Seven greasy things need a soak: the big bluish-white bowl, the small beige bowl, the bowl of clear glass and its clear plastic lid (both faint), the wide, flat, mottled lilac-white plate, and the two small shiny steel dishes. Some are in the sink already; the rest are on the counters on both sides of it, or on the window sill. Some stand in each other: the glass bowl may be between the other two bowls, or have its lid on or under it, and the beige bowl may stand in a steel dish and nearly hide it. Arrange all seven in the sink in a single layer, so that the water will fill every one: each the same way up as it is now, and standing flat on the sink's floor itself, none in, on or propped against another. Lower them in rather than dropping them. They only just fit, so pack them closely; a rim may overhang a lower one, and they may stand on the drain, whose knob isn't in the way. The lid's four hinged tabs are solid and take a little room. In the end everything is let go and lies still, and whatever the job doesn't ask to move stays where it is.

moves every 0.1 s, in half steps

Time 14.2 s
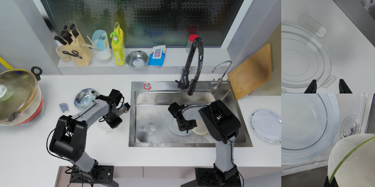C558 R576756347546588514588453506003 L461730342501600499566499425034

R583518494504518502498
R583518496502516506498
R580520498499516508498
R576524498497516512498
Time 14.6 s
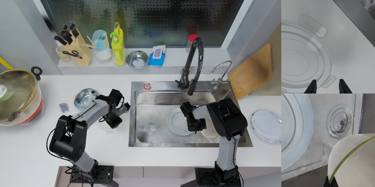C558 R591760346547588507588453494003 L461730342501600499566499425034

R573528493493516516498
R569534487489514517498
R566546477487514519498
R560558470482512521498
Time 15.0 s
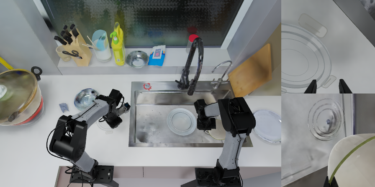C558 R605763346542591499589458482003 L461730342501600499566499425034

R548558469482510523498
R524542478489502517498
R505540488495496514498
R494542496499492510498
